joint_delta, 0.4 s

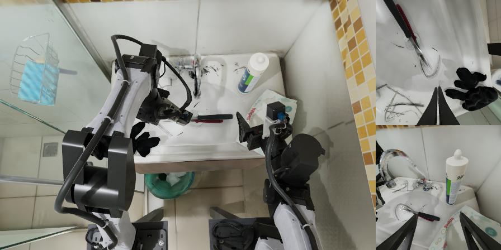R joints -15 63 17 23 -28 -10, 330 -174 151, 91 25 -33, 26 -96 -2, 76. L joints -10 119 89 -67 8 105, 356 85 53, -14 -11 -98, -91 42 8, 0. Camera 136 12 769, 26 -2 -97, -4 -100 1

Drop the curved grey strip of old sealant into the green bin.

R500500500500500500499 L497517502498489501500
